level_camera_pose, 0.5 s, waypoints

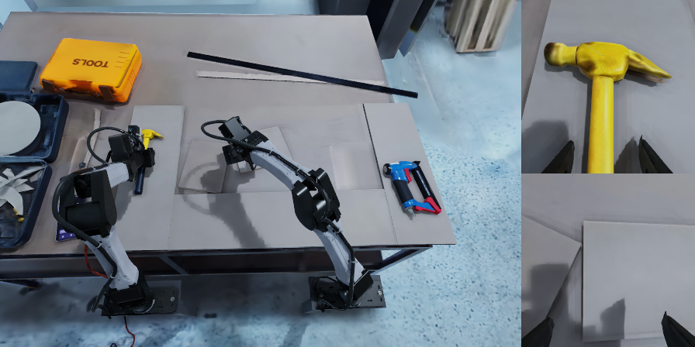R -48 905 566, -6 85 52, 96 -10 27, 91. L -419 957 586, -1 71 71, 100 -2 3, 55. Camera 985, 1 89 47, 100 -1 0
R488726391494585552596490527091 L395739396499571571600498503055

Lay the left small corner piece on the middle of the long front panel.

R489737393496587550596489527091 L403722394503572569600498497065
